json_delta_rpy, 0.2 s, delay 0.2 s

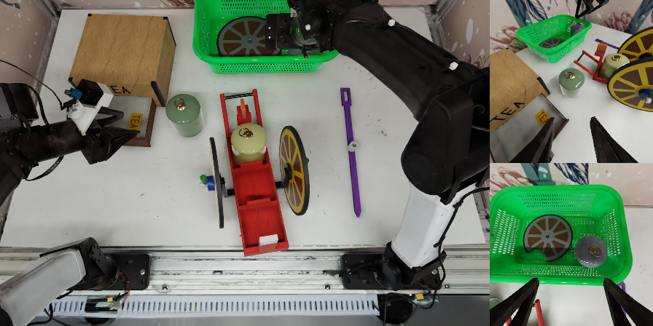R 495 -110 164, 60 4 -80, 3 -100 -3, 87. L 280 247 153, 51 -67 -55, -79 -62 3, 47. Camera -1 0 700, 34 0 -94, 0 -100 0

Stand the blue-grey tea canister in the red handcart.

{"right": {"position": {"x": -0.3, "y": -0.6, "z": -0.1}, "rotation": {"roll": 0.1, "pitch": 0.2, "yaw": 0.2}}, "left": {"grip": 0.53}}
